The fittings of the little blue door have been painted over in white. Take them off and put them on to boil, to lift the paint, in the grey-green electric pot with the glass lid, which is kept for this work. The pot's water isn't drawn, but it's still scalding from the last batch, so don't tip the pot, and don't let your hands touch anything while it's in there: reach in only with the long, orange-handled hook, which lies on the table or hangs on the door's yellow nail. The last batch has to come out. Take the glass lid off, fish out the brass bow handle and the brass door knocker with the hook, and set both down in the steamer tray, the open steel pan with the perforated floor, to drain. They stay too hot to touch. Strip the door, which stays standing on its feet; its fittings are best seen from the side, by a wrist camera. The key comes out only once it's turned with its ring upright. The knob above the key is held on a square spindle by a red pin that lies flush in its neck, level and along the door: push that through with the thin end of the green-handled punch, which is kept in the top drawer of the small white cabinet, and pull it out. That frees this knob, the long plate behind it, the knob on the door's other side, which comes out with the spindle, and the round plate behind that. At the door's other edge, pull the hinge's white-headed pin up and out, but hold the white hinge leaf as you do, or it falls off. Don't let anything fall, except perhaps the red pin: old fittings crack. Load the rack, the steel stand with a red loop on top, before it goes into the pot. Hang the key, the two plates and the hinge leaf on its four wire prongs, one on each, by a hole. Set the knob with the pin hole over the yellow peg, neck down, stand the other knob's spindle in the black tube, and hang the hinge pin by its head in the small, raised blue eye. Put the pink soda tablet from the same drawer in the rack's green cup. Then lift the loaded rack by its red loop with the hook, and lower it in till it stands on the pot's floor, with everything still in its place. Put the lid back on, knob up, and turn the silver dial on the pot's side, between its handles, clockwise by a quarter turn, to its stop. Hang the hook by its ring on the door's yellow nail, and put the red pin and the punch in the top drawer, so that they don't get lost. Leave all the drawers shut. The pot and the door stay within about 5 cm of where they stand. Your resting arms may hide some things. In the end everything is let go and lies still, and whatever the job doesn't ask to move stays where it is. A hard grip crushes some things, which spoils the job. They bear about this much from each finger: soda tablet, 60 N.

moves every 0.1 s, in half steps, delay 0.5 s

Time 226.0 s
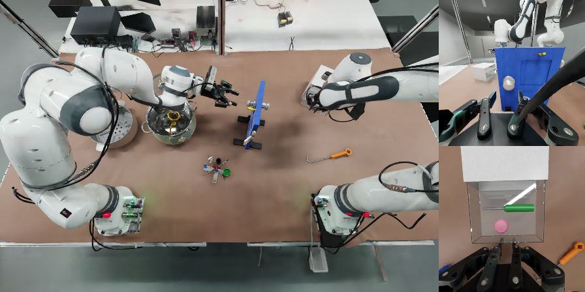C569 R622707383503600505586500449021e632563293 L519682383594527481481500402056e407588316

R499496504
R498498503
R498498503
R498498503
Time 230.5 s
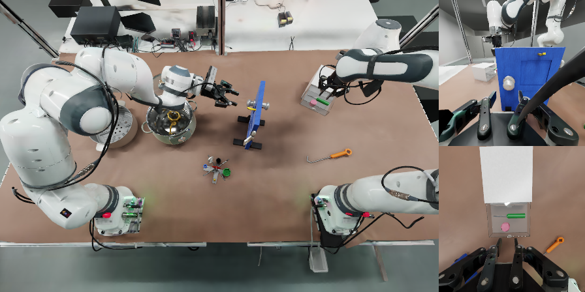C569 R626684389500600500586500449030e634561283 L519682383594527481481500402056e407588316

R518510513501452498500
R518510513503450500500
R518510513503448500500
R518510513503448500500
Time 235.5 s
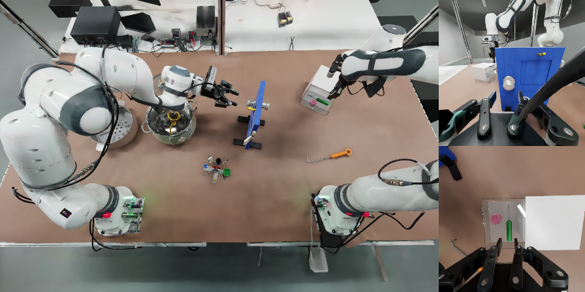C569 R641694396500600500551500586030e636564295 L519682383594527481481500402056e407588316

R500524500
R500522500
R498520499
R498514499
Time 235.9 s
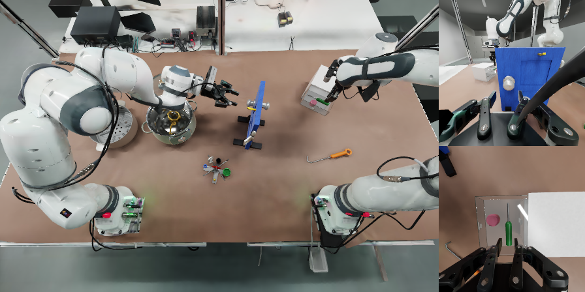C569 R641701396500600500551500586030e636565299 L519682383594527481481500402056e407588316

R498514499
R497516500
R497512500
R497510500
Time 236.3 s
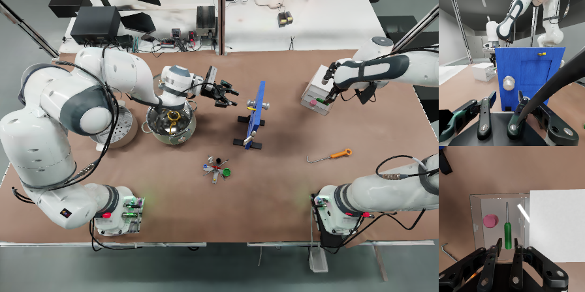C569 R641705396500600500551500586030e636566301 L519682383594527481481500402056e407588316

R497504500
hold
hold
hold
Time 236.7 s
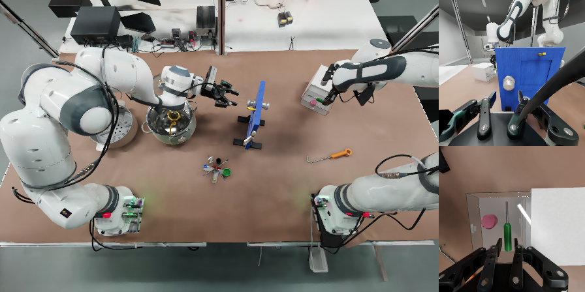C569 R642707396500600500551500586030e636567303 L519682383594527481481500402056e407588316

R497500500500500500470
R497500500500500500470
R497500500500500500472
R497500500500500500483
R497500500500500500483
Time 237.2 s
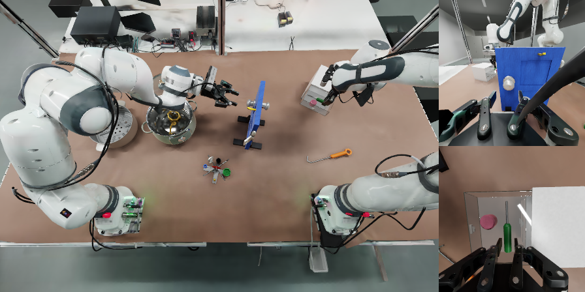C569 R642708396500600500551500586030e636567304 L519682383594527481481500402056e407588316

R497500500500500500483
hold
hold
hold
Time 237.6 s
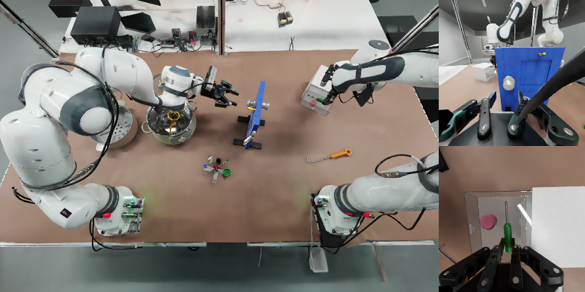C569 R642708396500600500551500586018e636567303 L519682383594527481481500402056e407588316

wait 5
R500484500
R500468500
R500438500
R501410498
R494394498500496500490
R487390498500490500490
R466408505497476500490
R451428514497464500490
R437444526497454500490
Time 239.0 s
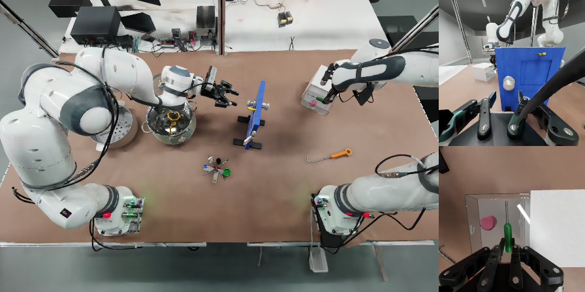C569 R641706397500600500551500586017e636567302 L519682383594527481481500402056e407588316

R429454533497448500490
R426456538496446499490
R428460542496444499490
R426466545496444499490
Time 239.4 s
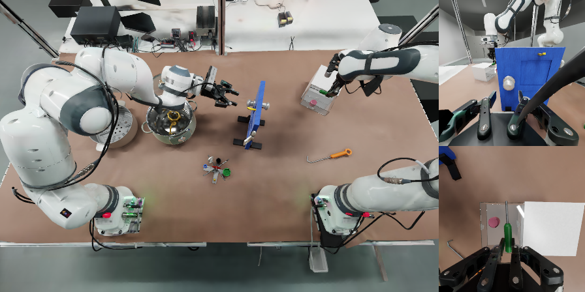C569 R638693399500600501545499589017e636564296 L519682383594527481481500402056e407588316

R426472545494444498490
R423476541494444498490
R420480539494444498490
R418482535496444499490
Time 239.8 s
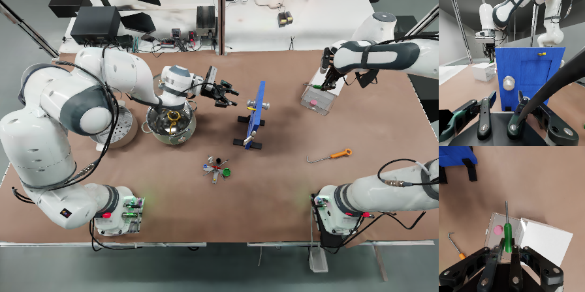C569 R628686404499600502521498598017e634564296 L519682383594527481481500402056e407588316

R419484530497444498490
R418486525497444498490
R416490521495444496490
R415492515494446498490
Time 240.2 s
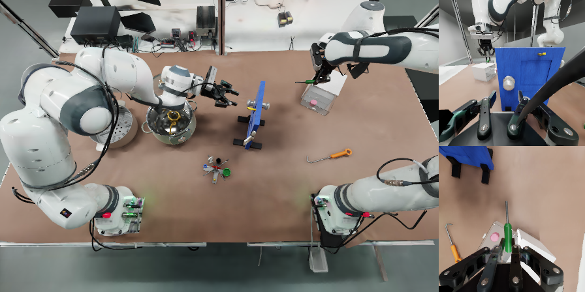C569 R616682409499600502492498600017e632566299 L519682383594527481481500402056e407588316

R415496512494446498490
R415500508496444499490
R415504505497444498490
R415508498497444498490
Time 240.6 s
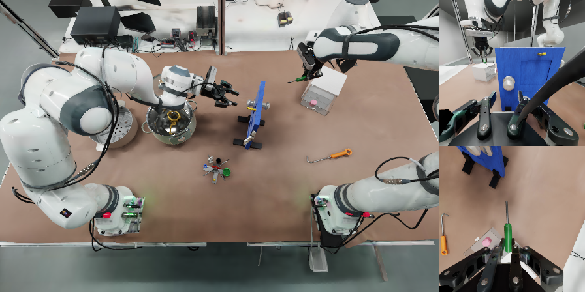C569 R603680413499600502465498593017e629567303 L519682383594527481481500402056e407588316

R413512494495444496490
R412514488497442498490
R413518487497442498490
R419518486497446498490
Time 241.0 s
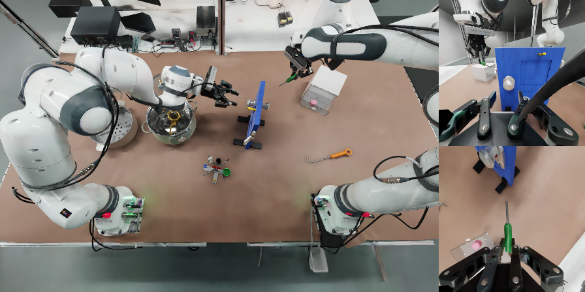C569 R589680414499600502440498580017e626569307 L519682383594527481481500402056e407588316

R427518489497452498490
R440514494498458499490
R451512496498466499490
R458508500498470499490
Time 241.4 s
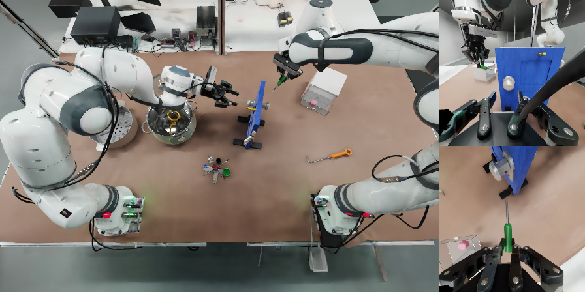C569 R576682412499600501420499560017e623571310 L519682383594527481481500402056e407588316

R464506501500476500490
R469504502500480500490
R473504503500482500490
R481500506500486500490
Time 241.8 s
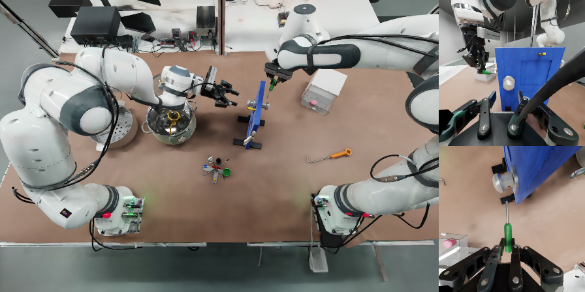C569 R565686409500600500408500539017e621573312 L519682383594527481481500402056e407588316

R481500506500488500490
R479500505500488500490
R478502504500486500490
R478502504500488500490
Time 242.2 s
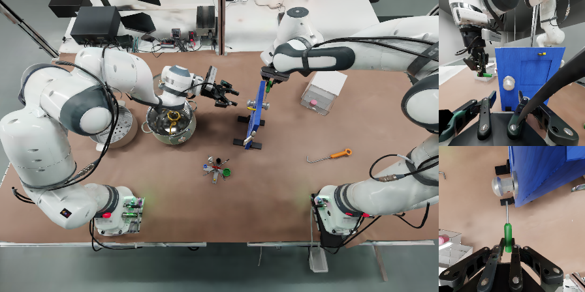C569 R560687408500600500404500529017e620574313 L519682383594527481481500402056e407588316

R484502505500490500490
R488500506498494499490
R491498509
R493498507
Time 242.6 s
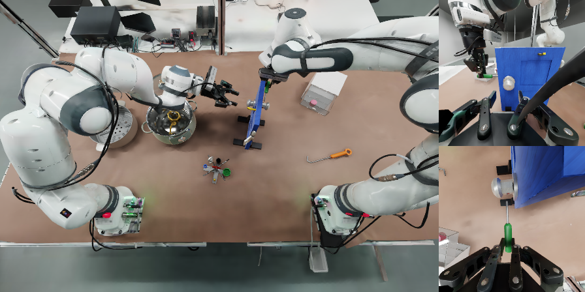C569 R558688407500600500403500524017e619575313 L519682383594527481481500402056e407588316

R494496505
R495496504
R495496504
R495496504
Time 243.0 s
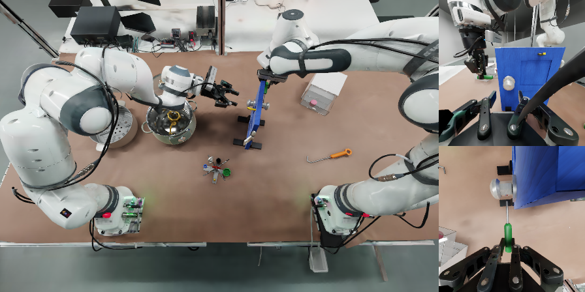C569 R557688407500600500402500521017e619575314 L519682383594527481481500402056e407588316

R495496504
R496498502
hold
hold
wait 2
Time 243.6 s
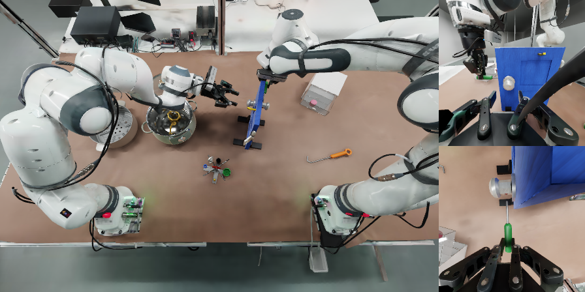C569 R556688408500600500402500521017e619576314 L519682383594527481481500402056e407588316

hold
hold
hold
hold
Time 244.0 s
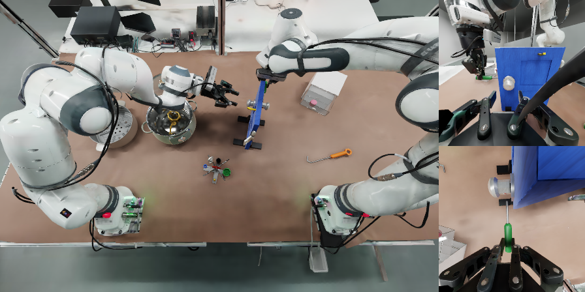C569 R556688408500600500402500520017e618576315 L519682383594527481481500402056e407588316

R501496498
R502492497
R501492491
R501492488
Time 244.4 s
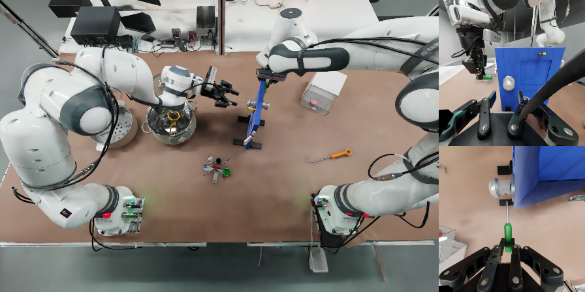C569 R556688408500600499402501519017e618576315 L519682383594527481481500402056e407588316

R501492486
R501492481
R503492482
R505492484
R506492485
R506492485
R506492485
R505492486
R505494489
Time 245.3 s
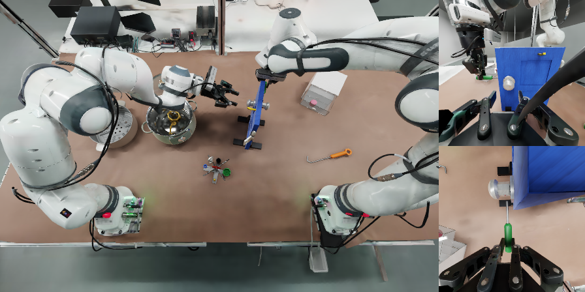C569 R555688407501600499402501519017e618576315 L519682383594527481481500402056e407588316

R503496492
R501498496
hold
hold
hold
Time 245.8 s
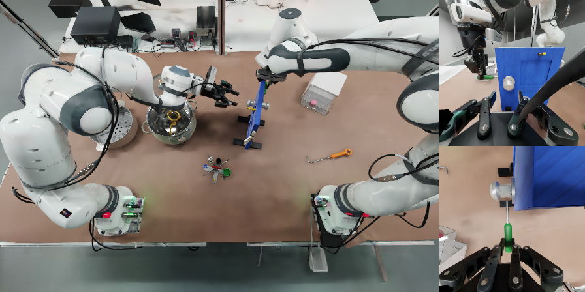C569 R556687406501600499402501518017e618575314 L519682383594527481481500402056e407588316

hold
hold
hold
hold
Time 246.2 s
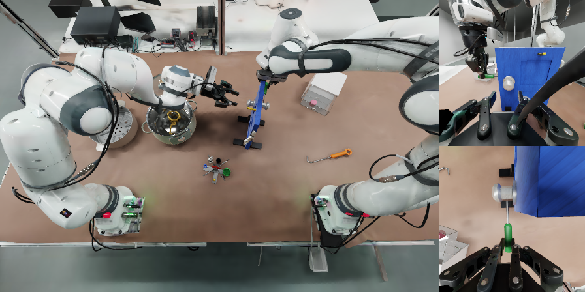C569 R556687405501600499402501518017e618575313 L519682383594527481481500402056e407588316

hold
hold
hold
hold
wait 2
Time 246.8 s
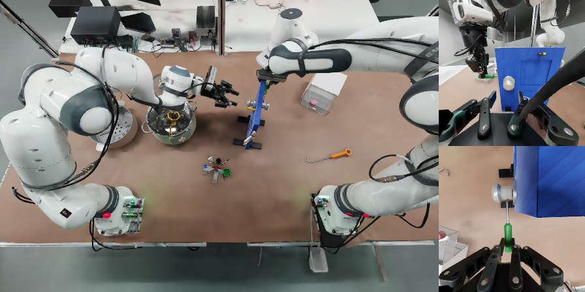C569 R556687405501600499402501519017e618575313 L519682383594527481481500402056e407588316

hold
hold
hold
hold
